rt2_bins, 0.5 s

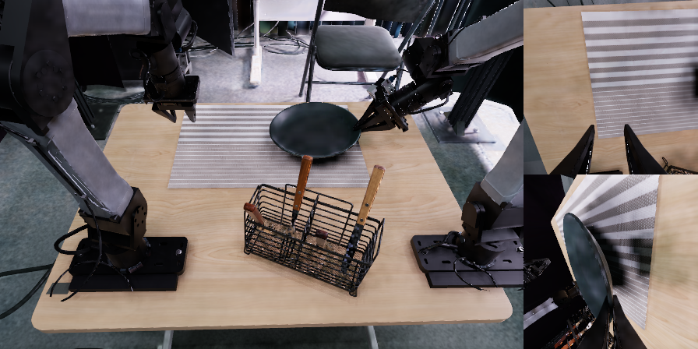R 293 -155 65, 4 72 -69, -12 -68 -72, 6. L 282 241 106, 21 -5 -98, -6 -100 4, 40. Camera -284 80 552, 67 -1 -75, -1 -100 1

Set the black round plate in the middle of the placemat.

0 136 174 125 130 127 142 255 102 109 148 119 112 119 148
